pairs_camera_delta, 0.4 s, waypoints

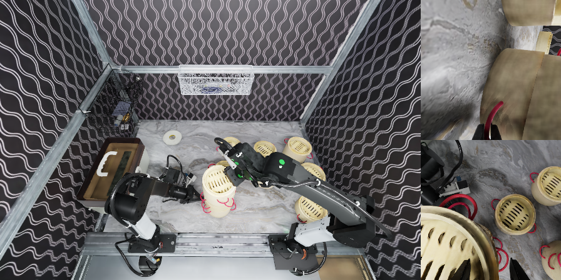R 75 118 681, -38 13 91, 77 -51 39, 37. L -49 292 874, 88 34 34, 48 -53 -70, 7. Camera 895, 0 -62 -79

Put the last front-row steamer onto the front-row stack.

R: position x=+15 y=-24 z=-40 rotation rx=+1.1 ry=-0.2 rz=+1.7 grip=+2 | L: position x=+0 y=+0 z=+0 rotation rx=+0.1 ry=+0.1 rz=+0.0 grip=-2
